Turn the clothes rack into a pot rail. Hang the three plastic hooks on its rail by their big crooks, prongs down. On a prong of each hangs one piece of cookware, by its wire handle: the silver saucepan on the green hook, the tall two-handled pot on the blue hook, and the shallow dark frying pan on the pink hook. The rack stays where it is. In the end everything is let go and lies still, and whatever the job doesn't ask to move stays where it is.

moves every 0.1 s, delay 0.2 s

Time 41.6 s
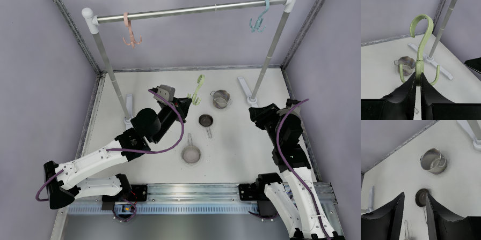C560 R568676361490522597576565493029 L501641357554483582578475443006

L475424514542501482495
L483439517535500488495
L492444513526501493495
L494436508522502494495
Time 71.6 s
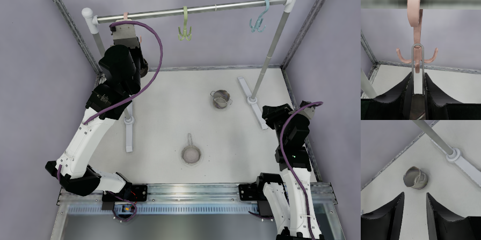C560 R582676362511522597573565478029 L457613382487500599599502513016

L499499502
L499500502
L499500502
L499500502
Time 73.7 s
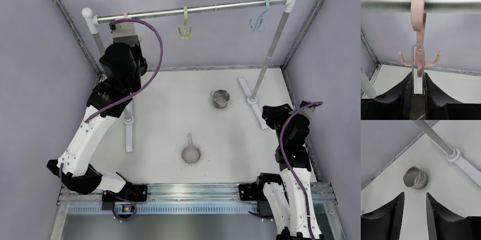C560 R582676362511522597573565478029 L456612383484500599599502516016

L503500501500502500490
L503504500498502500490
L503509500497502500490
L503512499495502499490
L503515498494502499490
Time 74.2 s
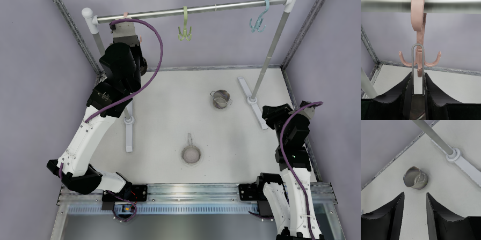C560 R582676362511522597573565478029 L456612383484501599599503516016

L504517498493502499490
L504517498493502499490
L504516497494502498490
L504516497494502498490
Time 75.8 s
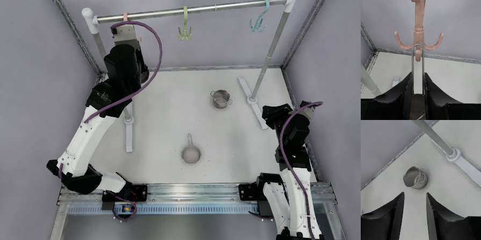C560 R582676362511522597573565478030 L456619381485511598599500515016

L502518497493502504490
L500516498494501504490
L500515498494501504490
L501514499495501504490
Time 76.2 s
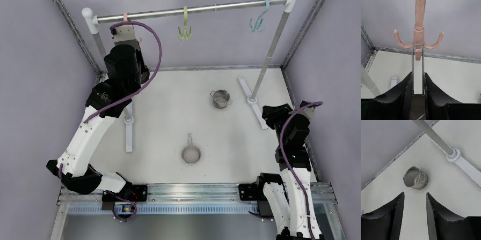C560 R582676362511522597573565478030 L457620381486512598599499515016

L501513499495501504490
L500513499495501504490
L500512500495500504490
L500512500496501504490
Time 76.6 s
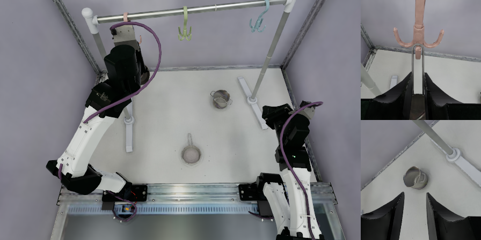C560 R582676362511522597573565478030 L457620381486513598599499514016

L501511500496501504490
L501511500496501504490
L501510500496501504490
L501510500497501504490
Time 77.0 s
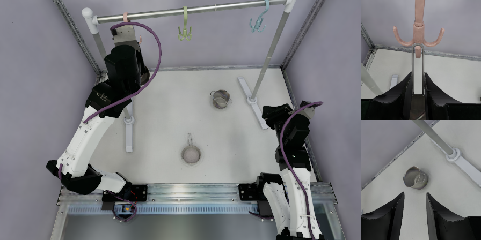C560 R582676362511522597573565478030 L457621381486513598599500514016

L501509500497500503490
L501509500497500503490
L501509501497500503490
L501499504505500502490
L502490508512500500490
L501493509517500501490
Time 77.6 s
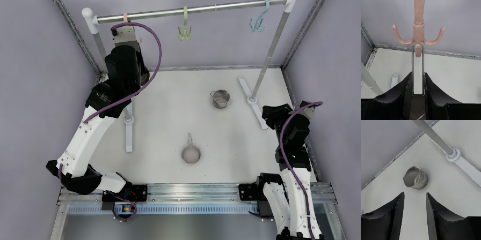C560 R582676362511522597573565478030 L457621381486513598599500514016

L499496509520500502490
L498500508521500503490
L498500507521499504490
L499502508520499505490
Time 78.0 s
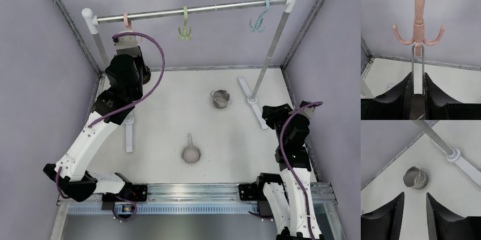C560 R582676362511522597573565478030 L457622382487498599599497513016

L499503508520498505490
L498508509516498506490
L498514508512497506490
L498516508507497506490
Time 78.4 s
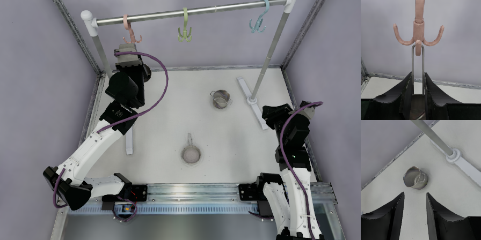C560 R582676362511522597573565478030 L457623384488478597599496511016

L499517507503497506490
L499517506499496506490
L499517505497496506490
L499517505496496505524
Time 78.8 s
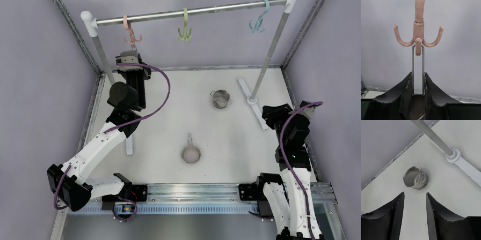C560 R582676362511522597573565478030 L456624385489468594599496510016

L498517506496496505524
L498517506496496505522
L497504503499496502500
L497501501500497501500
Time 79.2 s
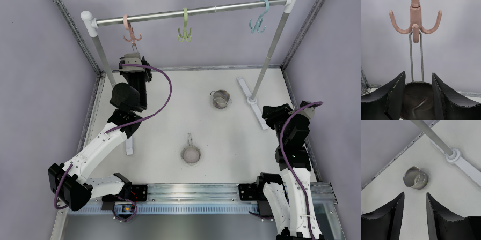C560 R582676362511522597573565478030 L457628386490472595599501511039

L498501501
L497501501
L498501501
hold
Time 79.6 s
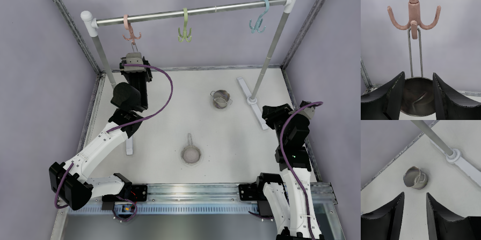C560 R582676362511522597573565478030 L457628386488472595599503513039

hold
hold
R496509497495501501508 L499501493500499499500
R491519493489502502508 L498502487500498499500
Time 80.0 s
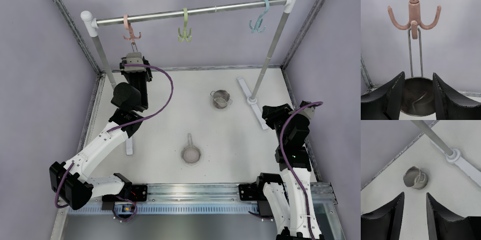C560 R582676362511522597573565478030 L456628386488472595599503513039

R474528489483498502506 L503516476496501501500
R460532487479494502500 L509528468493506503500
R446532485476490499500 L510550465485512505500
R440530485476488497500 L508549464484518503500
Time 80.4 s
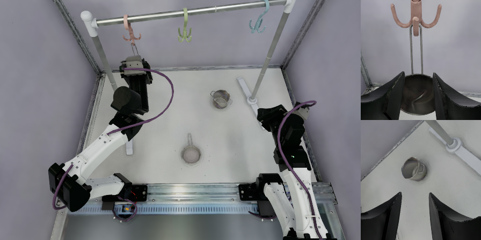C560 R574683359504533594574563475037 L458635382488477597599506513039

R437531484476488492500 L496549463479520495500
R438534484476488489500 L492554463474522490500
R439534484478488484500 L491562461467521483500
R440533485481487482500 L492571458461519479500
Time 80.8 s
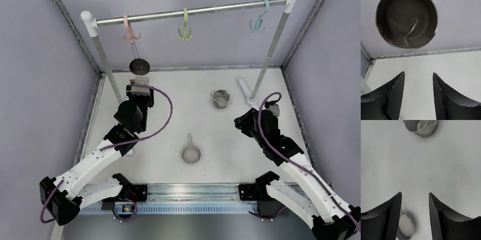C560 R550694354486556581583551479037 L456656372502501600599514498039

R439531485485486479500 L496569454458515474500
R439531486488485477500 L498563451458511471500
R437527489493484477500 L500547456465505471500
R435527492496484478500 L501534463472502472500
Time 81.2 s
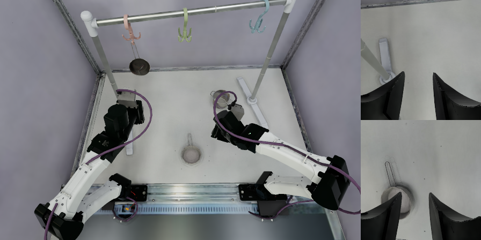C560 R527708347485576564596528490037 L447680361511540591599496490039

R445530496498486481500 L506515474483501477500
R454532500500488483500 L509501485492501482500
R475530504501492487500 L513487494500503486500
R487526508502496490500 L513481500505503489500
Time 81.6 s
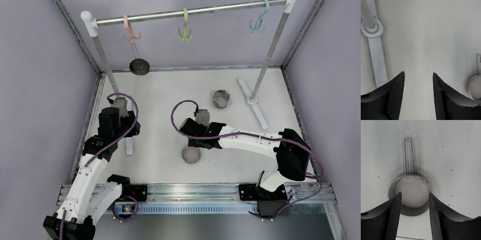C560 R507720343489582556599508507037 L443694350515563576597477499039

R496515509503498494500 L512477504507503491500
R499506509504499496500 L510476506509502492500
R500500508504500498500 L509475507509502493500
R502498507504501498500 L509475508510501493500
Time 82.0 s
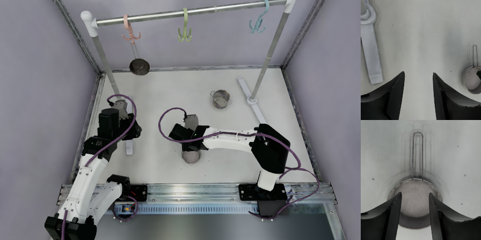C560 R503729343493584554599501511037 L445696348519566573596474498039

R503499506503501497500 L507476508509501494500
R505499505503501496500 L505478509509501495500
R505499504503501496500 L504482508507501497500
R505499504503501496500 L502486507505500498500
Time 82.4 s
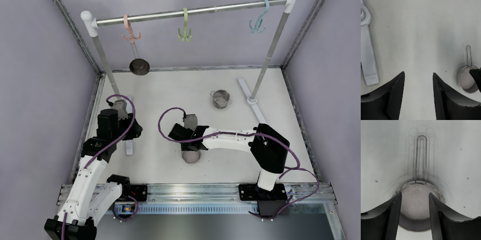C560 R503728344491583555599503511037 L446693348523562575595469496039

R504499504502501497500 L501490505503500499500
R503499502 L500496502
R502499501
R501498500 L499503499
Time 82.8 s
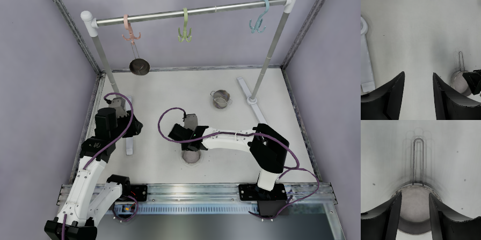C560 R503728345494582557599500511037 L447689350524557578594467494039

L499503499
L499503499
L499502499
L499502499
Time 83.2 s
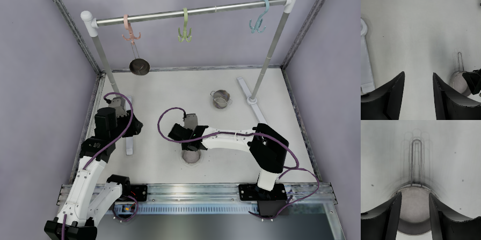C560 R504728345495582557599499510037 L447689350525557578594467494039

L499502499
L499502499
L499502499
L499502499
L499502499
L499502499
L500502499
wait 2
R496505504500499501500
R493509509500499503500
R494518514
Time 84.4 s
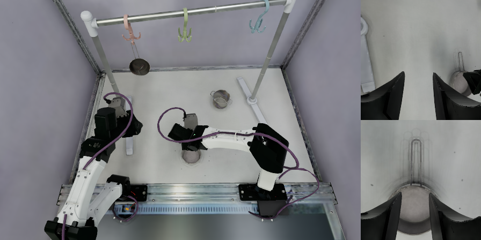C560 R504728345495582557599499510037 L447689350524558578594467495039

R494524518500500503500
R499527519499501502500
R503528516498502500500
R504523510
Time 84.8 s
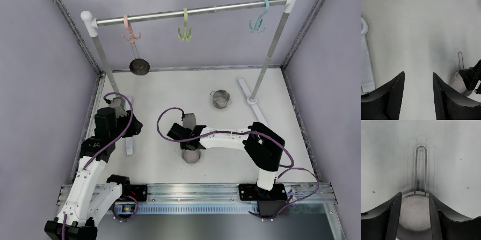C560 R502733349494582558599499511037 L447689350524558578594467495039

R504517506
R503511503
R503508502
R505509500
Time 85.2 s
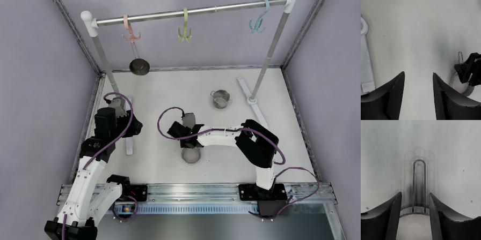C560 R502737352495582557599499510037 L447689350524558578594467495039

R506509499
R506509499
R506509499
R506508499
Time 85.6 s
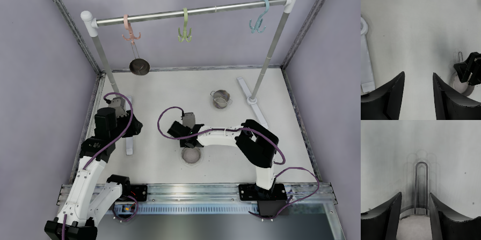C560 R501737352494582557599500510037 L447689350524558578594467495039

R503505499
R501503499
hold
hold
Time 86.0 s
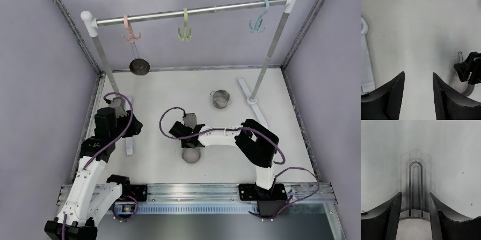C560 R503739352495583556600500510037 L447689350524558578594467495039

hold
hold
R501500500500500499463
R500500500500500500463
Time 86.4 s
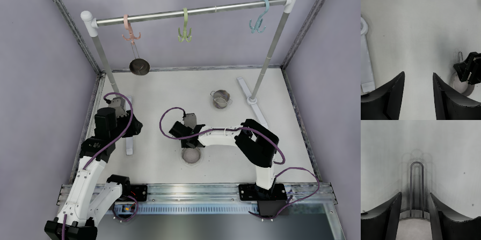C560 R503739352494583556600500510037 L447689350524558578594467495039

R500500500500500500476
R500500500500500500483
R500500500500500500483
R500500500500500500483
